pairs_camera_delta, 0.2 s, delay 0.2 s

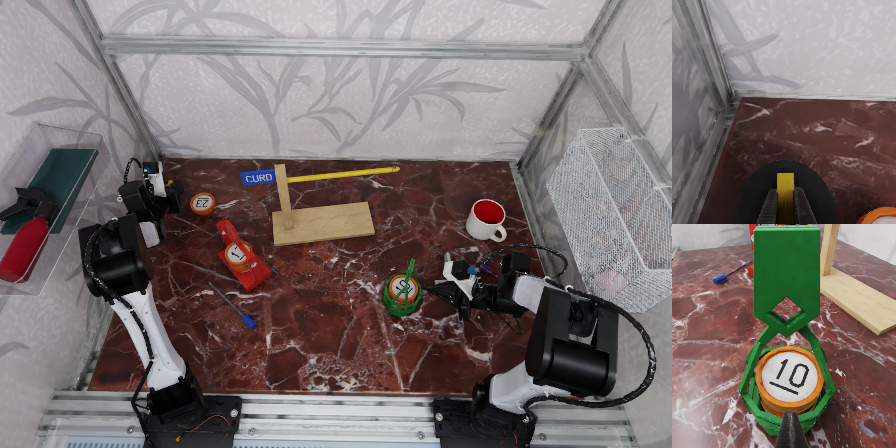R 221 152 923, -89 -6 45, 33 -77 54, 0. L -467 -103 1122, -3 -57 82, 100 -2 2, 10. Camera 945, 1 -57 -82

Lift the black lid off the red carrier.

L: position x=-13 y=+1 z=+30 rotation rx=+1.4 ry=-1.1 rz=-1.3 grip=-10
